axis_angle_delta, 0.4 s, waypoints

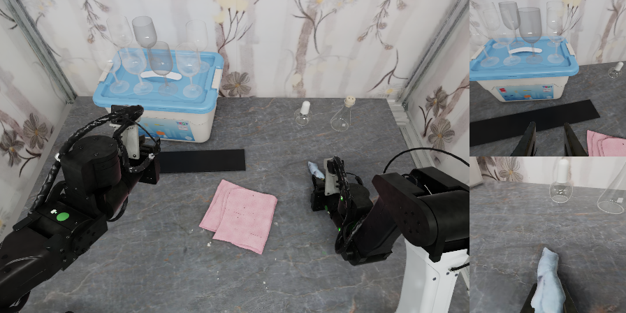R 418 -226 16, 92 18 -34, 19 -98 0, 21. L 360 183 248, 93 -17 -33, -18 -98 0, 29. Camera -6 -2 712, 58 2 -81, 2 -100 -1

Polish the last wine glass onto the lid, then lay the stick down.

right position: 0.6 -0.4 0.5; rotation: -0.05 -0.93 -0.37 1.8; gripper: 0.0
left gripper: 3.0
